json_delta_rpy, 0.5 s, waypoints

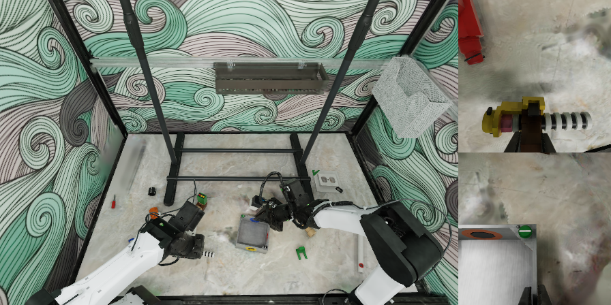R 286 -43 44, 15 70 -70, 98 -22 0, 4. L 168 178 79, 15 -19 -97, -15 -97 16, 15. Camera -52 74 844, 63 -1 -78, -1 -100 1

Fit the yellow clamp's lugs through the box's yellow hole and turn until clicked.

{"right": {"position": {"x": 0.1, "y": 0.0, "z": 0.0}, "grip": 0.00}, "left": {"position": {"x": -6.8, "y": -43.1, "z": 2.5}, "rotation": {"roll": -10.0, "pitch": -12.9, "yaw": -20.6}, "grip": 0.00}}
